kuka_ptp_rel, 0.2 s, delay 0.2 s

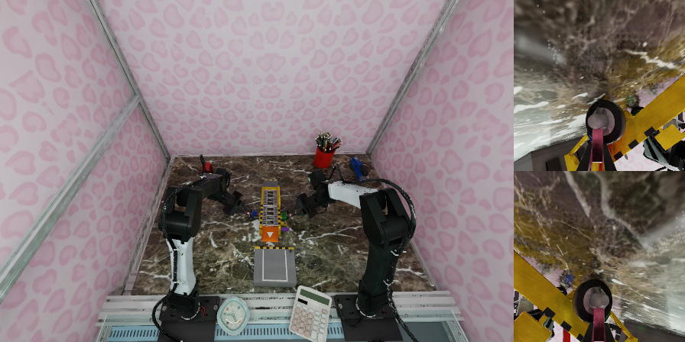R joints 16 113 72 -37 -40 73, 342 -88 48, -4 66 -75, -80 -47 -38, 9. L joints -11 119 81 -50 43 -56, 355 116 48, -12 -67 -73, 74 -55 39, 9. Camera -122 59 876, 65 1 -76, -1 -100 -2

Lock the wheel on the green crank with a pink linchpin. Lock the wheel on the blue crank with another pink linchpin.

R: PTP_REL {A1 0.20, A2 -0.08, A3 -0.15, A4 0.17, A5 -0.01, A6 0.16}
R: GRIP(23.7)
L: PTP_REL {A1 -0.06, A2 0.01, A3 -0.04, A4 -0.08, A5 0.09, A6 0.10}
L: GRIP(23.6)
